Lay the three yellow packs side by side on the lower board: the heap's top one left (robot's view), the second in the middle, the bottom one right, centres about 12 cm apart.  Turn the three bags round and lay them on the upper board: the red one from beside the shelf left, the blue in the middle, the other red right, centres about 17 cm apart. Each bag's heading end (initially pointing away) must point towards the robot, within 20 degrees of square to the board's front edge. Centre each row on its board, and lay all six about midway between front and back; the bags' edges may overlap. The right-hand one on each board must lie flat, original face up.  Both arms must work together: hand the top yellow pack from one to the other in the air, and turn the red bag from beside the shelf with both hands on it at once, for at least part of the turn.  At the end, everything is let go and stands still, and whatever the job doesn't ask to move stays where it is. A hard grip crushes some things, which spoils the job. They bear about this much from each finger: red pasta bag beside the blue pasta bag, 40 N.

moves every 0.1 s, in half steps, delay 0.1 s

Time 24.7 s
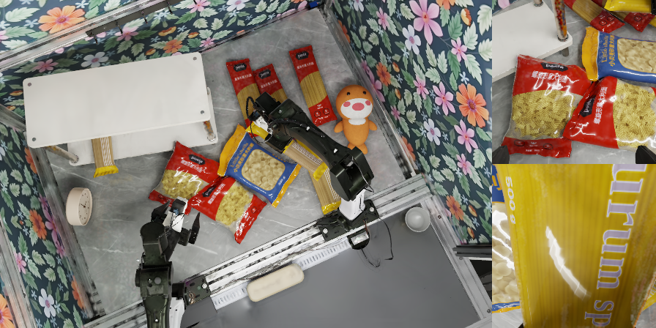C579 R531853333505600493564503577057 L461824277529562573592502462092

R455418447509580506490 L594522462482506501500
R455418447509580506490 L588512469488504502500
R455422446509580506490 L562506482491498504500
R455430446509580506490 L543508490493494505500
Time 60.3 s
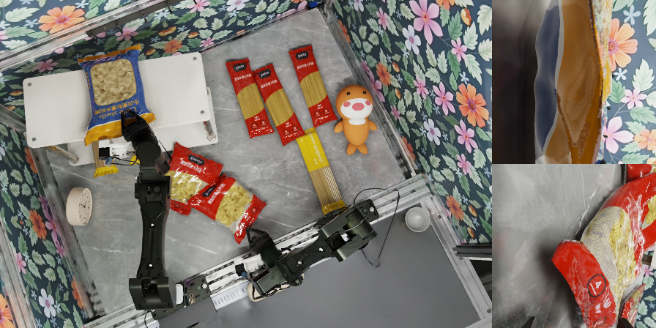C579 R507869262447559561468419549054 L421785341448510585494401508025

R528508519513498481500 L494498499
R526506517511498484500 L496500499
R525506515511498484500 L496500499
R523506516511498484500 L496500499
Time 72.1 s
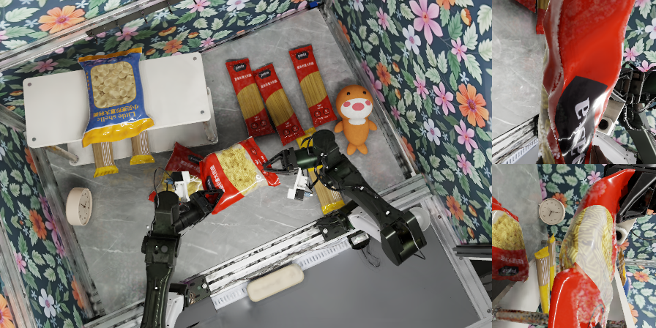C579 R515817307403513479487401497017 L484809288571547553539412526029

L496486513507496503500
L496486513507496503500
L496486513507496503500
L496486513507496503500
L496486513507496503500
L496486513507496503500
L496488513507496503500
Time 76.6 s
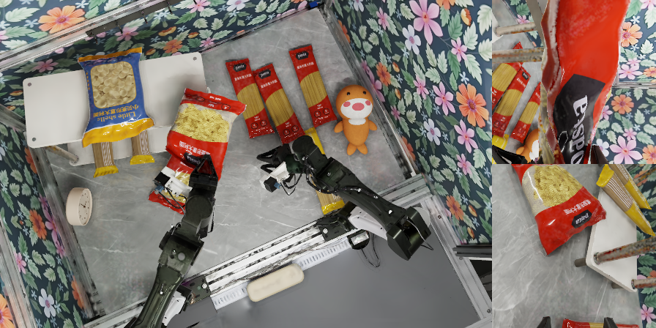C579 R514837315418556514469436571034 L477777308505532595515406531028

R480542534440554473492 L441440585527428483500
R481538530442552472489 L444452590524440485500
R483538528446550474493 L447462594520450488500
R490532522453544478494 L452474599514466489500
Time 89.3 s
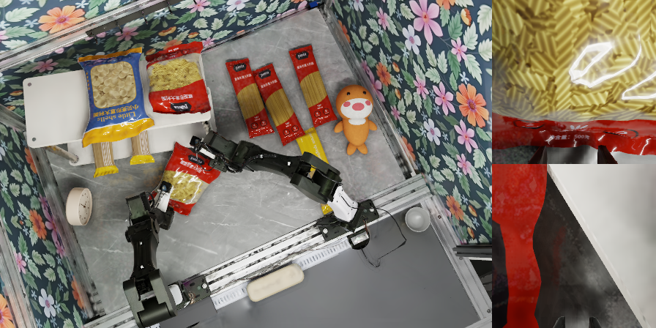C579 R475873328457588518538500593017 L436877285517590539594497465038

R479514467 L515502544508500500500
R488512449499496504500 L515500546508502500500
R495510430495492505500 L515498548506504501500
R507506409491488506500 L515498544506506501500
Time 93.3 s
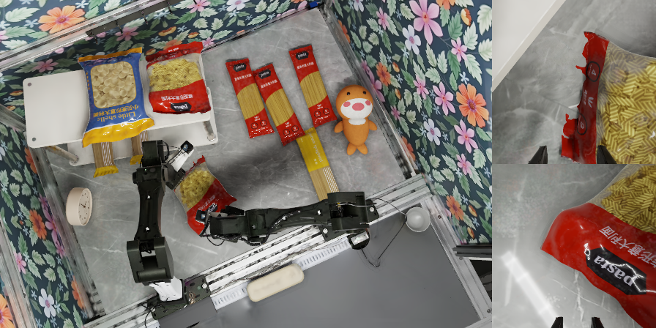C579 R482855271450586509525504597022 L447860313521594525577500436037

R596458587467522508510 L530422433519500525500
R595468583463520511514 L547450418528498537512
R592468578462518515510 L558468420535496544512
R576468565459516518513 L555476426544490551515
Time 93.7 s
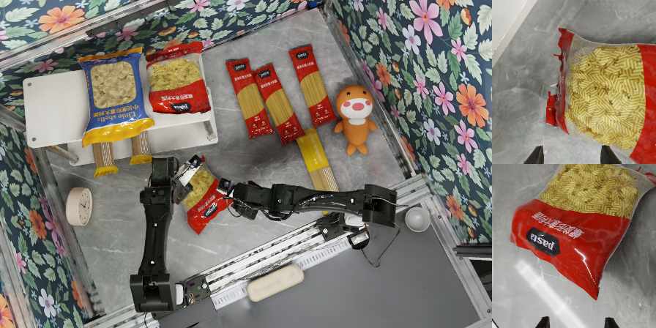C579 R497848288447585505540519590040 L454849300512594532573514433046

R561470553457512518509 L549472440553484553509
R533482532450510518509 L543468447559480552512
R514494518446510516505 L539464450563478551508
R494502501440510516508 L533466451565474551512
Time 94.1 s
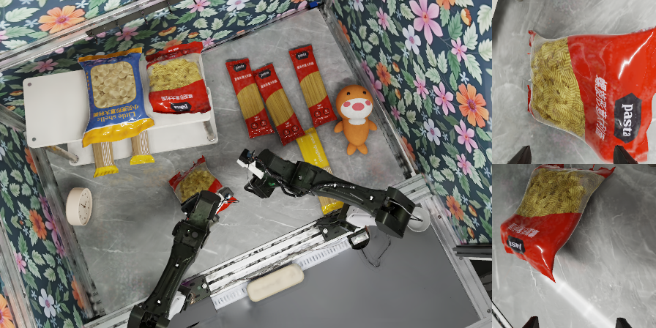C579 R507845300440580497550540577053 L469850283492587549560543433062

R483508497436514514506 L529468452566472548509
R474512501432516515508 L516490458567470542508
R471506506432520517505 L501516461567470540500
R469502508434522519507 L485546474565472532500
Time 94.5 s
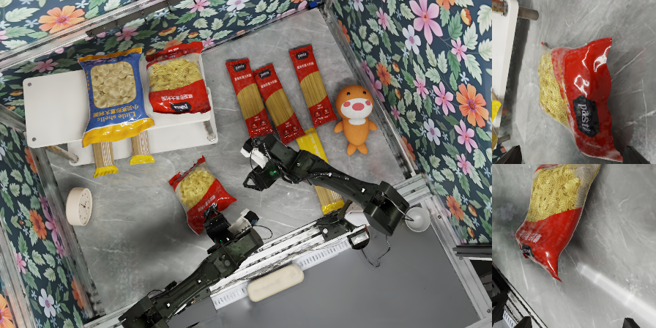C579 R506848302436575481555562556063 L482852272475569568546571446075

R469498508434522519505 L481558487568478524500
R467498508435520521508 L484548499561484513500
R467500510435520521505 L495532507558490503500
R462512505441518523505 L505500513548494495500
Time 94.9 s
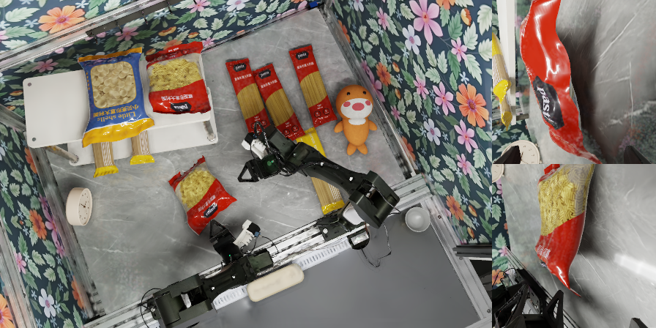C579 R503851305429564470558577527072 L479867267458548577534587464076

R460518502448514526500 L505482515537496493500
R452528495461508530500 L501470514527498495500
R448532494472504532500 L500472512522500498500
R450522495484500534500 L500474510518502501500
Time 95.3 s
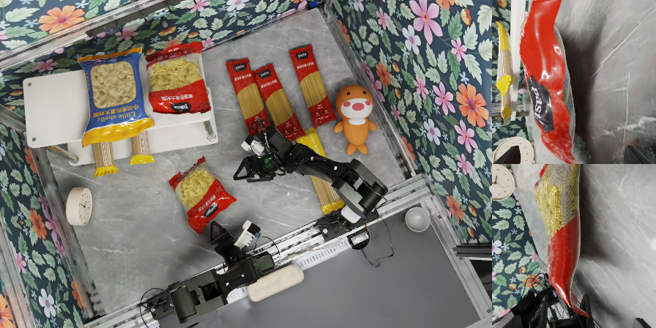C579 R499860305422551463555584500075 L480869268457542580538589474076

R455510497490498532500 L500474510517502503500
R463486497497494529500 L498474509517502503500
R473476497500494522500 L498474509515502505500
R483472497501494518500 L498476509515502505500
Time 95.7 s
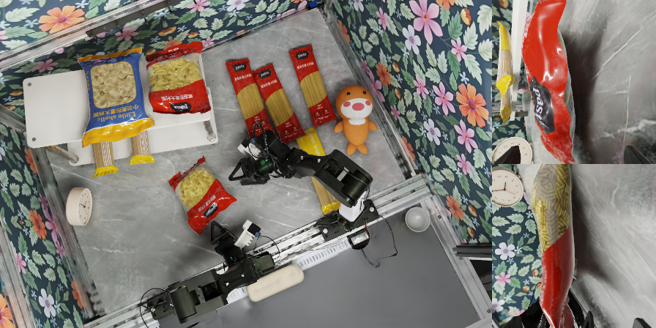C579 R495865304417542463547588493075 L480869268458541581539589475076

R489480494500494512500 L498476509515502505500
R493486493500494510500 L498476509515502505500
R494490491500492508500 L498476509515502505500
R496490491499492506500 L498476509515502505500
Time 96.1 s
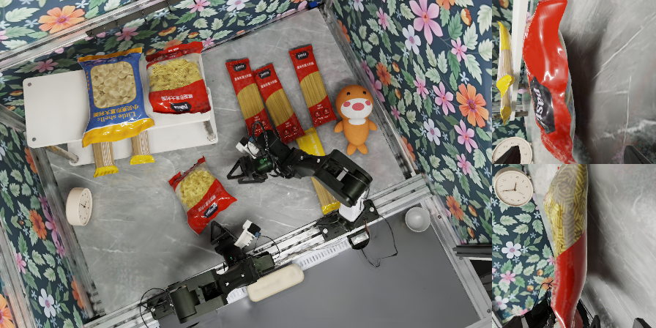C579 R493864305416539463544590494075 L480869268458541581539589476076

R496492491499492506500 L497478507513502506500
R496492491499494506500 L497482505509502504500
R496492491499494506500 L498488502505502505500
R496492491499492506500 L498492500
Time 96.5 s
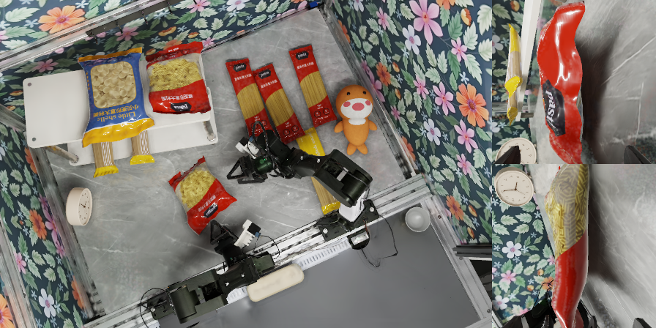C579 R493864305415539463544590494075 L480867269458536583538590480076

R497492493499494506500 L498494500
R497492493499494506500 L498494500
R497492493499494506500 L498494500
R498492492499494506500 L498494500
R498492492499494506500 L498494500
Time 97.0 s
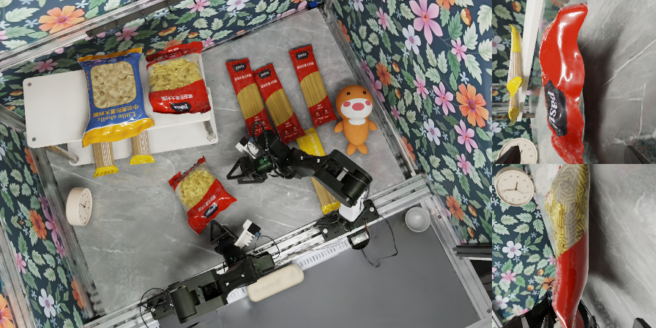C579 R493863305415538463543590494075 L480866269458536583538590480076

R498494492499494504500 L498494500
R498496492499494504500 L498494500
R499494494499494504500 L498496500
R497496494499494504500
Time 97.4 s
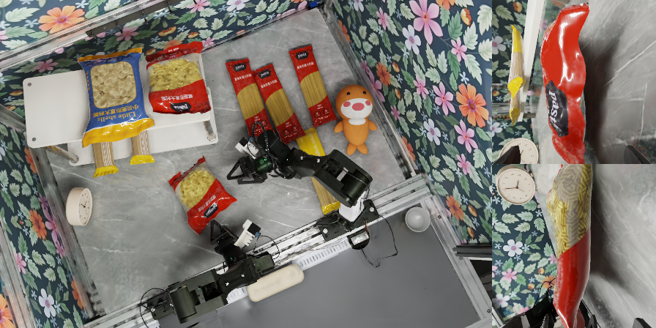C579 R493863305415538463543590494075 L480866269458535583537591481076

R497496494499494504500
R497496494
R497496496
R497496496
R497496496
R493500493499496504500 L496500503
R488502490497498507500 L495502507498502502500
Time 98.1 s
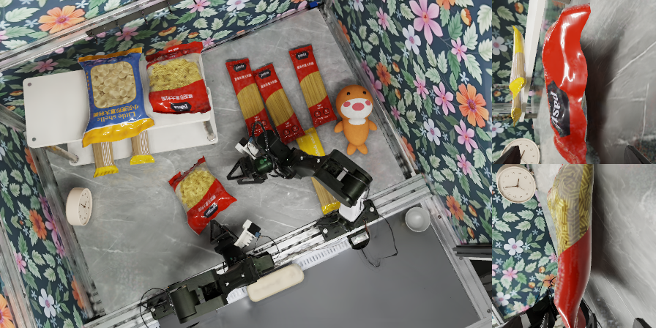C579 R493863304415537462542590494075 L480866269458535584537591481076

R474506481494500511500 L489504518497504507500
R465510474491502516500 L490506531497504507500
R450512471492504520500 L486508543499504506500
R438508475492506522500 L488510553501506506500
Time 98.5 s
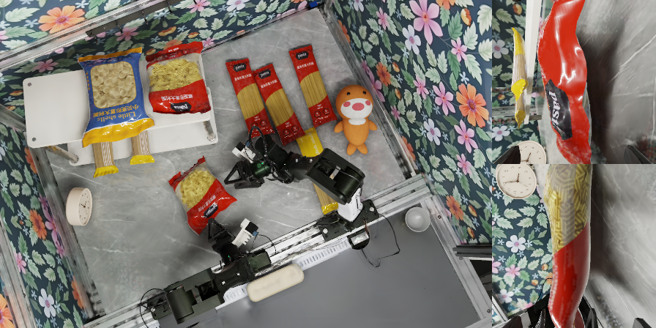C579 R490866300415533459540591491075 L477867271457535583531592478076

R434496484496508523500 L493510556505506503500
R434488494500510522500 L500506561510506498500
R443490503501510514500 L507500560511506496500
R454496507502510508500 L509498557513506493500
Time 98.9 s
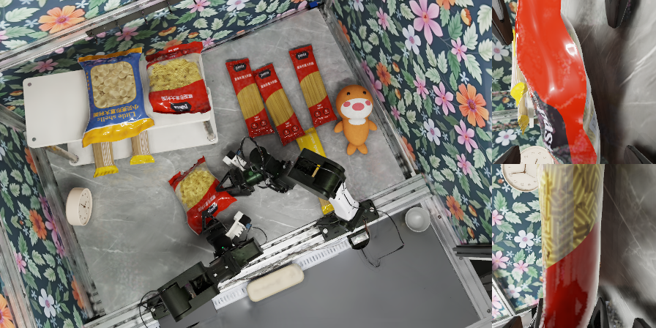C579 R482868295413524458532594488075 L471870277455533583524594476076

R472500512501508504500 L511498547511504492500
R480502514500508502500 L511498539511504492500
R486502513500508502500 L516496530508504490500
R488502512502506500500 L516498521506504489500
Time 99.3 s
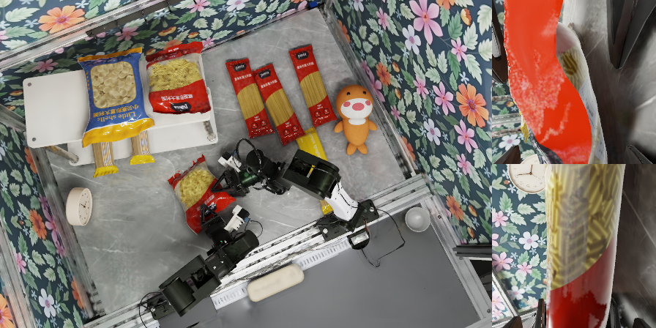C579 R479868294412522459529595487075 L470870282455530584522595478076

R488504512502506500460 L515498515506504489460
R490504512502506500460 L512500512504502489460
R490504510502506500472 L510502510504502489460
R497516507501504494490 L514508510500504488473
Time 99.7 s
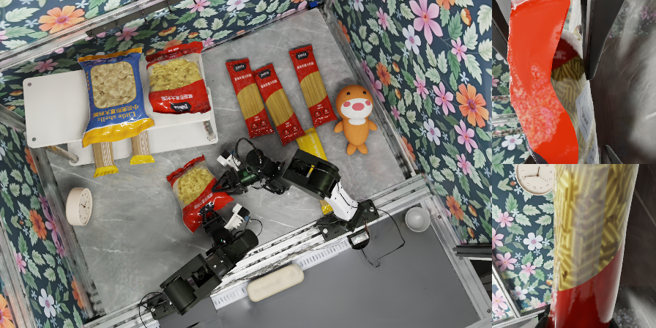C579 R478866295411520460527595487037 L470869283455527585523596481041

R497516505501504496493 L514510510498506490477
R499516504501502496495 L514510510496506491478
R501510504503504495495 L516504509496508491478
R500502502503506495495 L516496511496508491479
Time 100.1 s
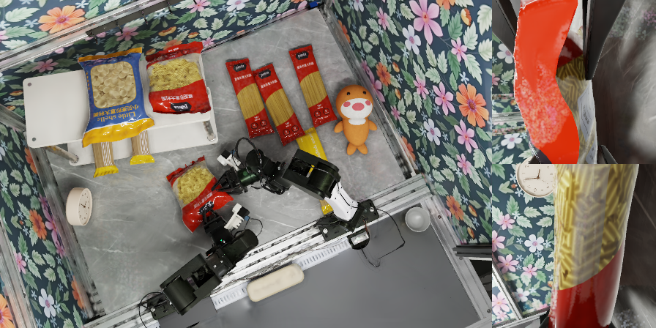C579 R477866296410520460527595486033 L470869283455526585524596483037

R507480503503512495505 L518476511498514490490
R511460502503518495500 L521456512498518490490
R520436498503528495500 L525434514500528492490
R524418497506536499500 L527416515503534495490
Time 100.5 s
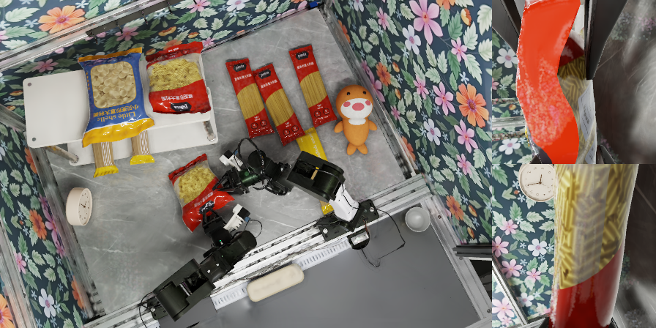C579 R479863295409521465529594482033 L471865283460528587526595481036

R529406494508546500500 L532402516504544497490
R533400494509554502500 L534394520506552499490
R535400491509560502500 L539392521506560499490
R537402491508564500500 L543392520506566501490
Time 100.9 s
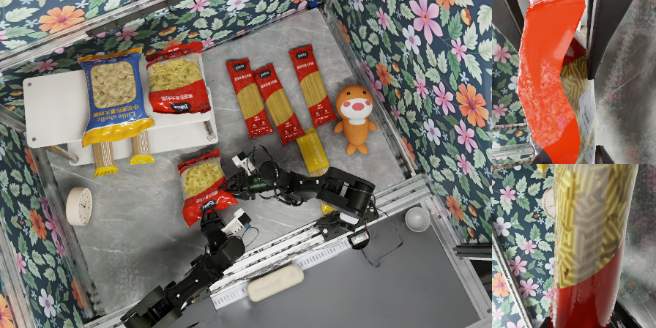C579 R484849294403522487525594475033 L474851284479528594524594477034

R539406489506560499500 L546390518507568503490
R540410486506554499500 L550390515507568505490
R548410485506542499540 L547382513509558504490
R554406484506532499540 L543372512513548502490
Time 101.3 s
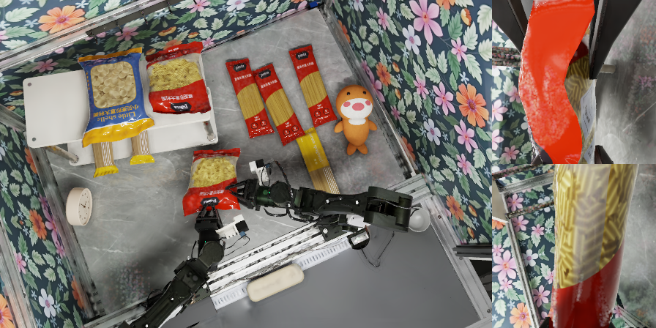C579 R490834290404523517517594471042 L476837285506528596517594472032

R566406491503522495538 L536356509517536495486
R578414514502520491516 L538318509527528483490
R589444528502512479509 L526284507538520474490
R594478531504502467500 L507266505545512469490
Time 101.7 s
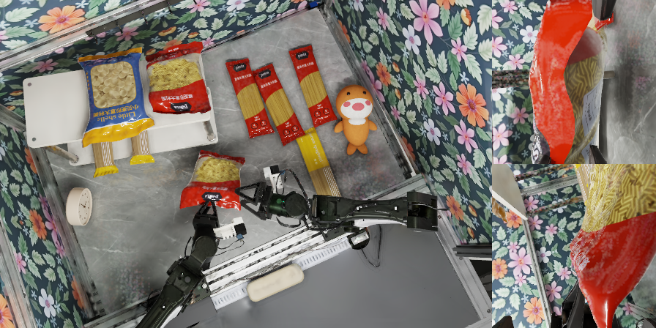C579 R500819286405521522515595472087 L477829285515535592505593464026

R594524543505492450500 L483258497549504468490
R595556549506482438500 L466254490553500469490
R596572543505472432500 L456250484555498469490
R595570531505464430500 L449246479555496469490
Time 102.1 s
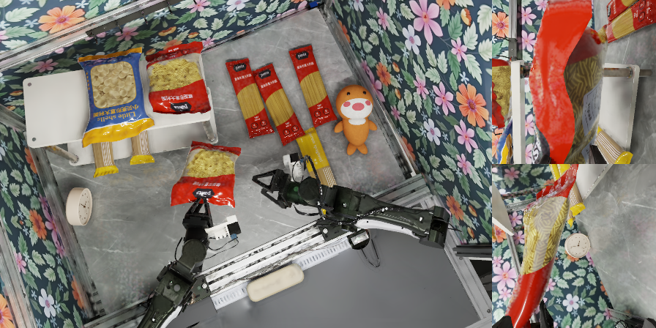C579 R514820296412540524533590472088 L472807285513526596511595472026

R594564523503458432500 L448244475557498471490
R594562521504454434500 L448244471560498472490
R596566520502452435500 L448262473558502475490
R598562520502452436500 L451282477555504479490
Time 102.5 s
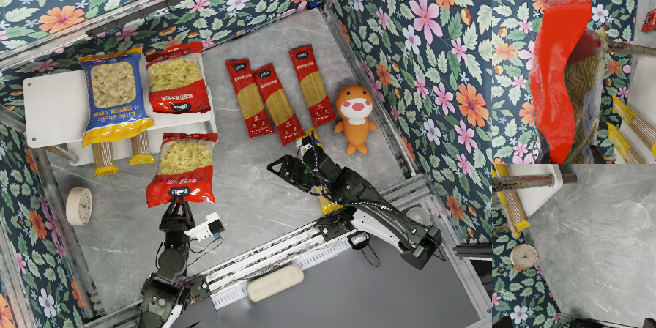C579 R528830305428568514565573477088 L460782283503514599520597486026

R598554522504452438505 L451316487550510484490
R601550525504454438505 L455346497545516489490
R604548531506456438500 L453372509541524492490
R608552540508458433500 L454384517540530498490
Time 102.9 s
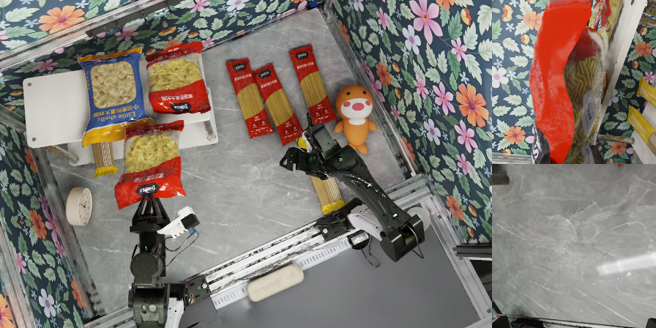C579 R541840312452588501587548489092 L443770284491509599526596493026

R608556542508458433500 L450380524544534504490
R608558544508458435500 L447368531549538513490
R595564537509456443500 L436360537549538521490
R581570531509454453500 L424368541546534528490
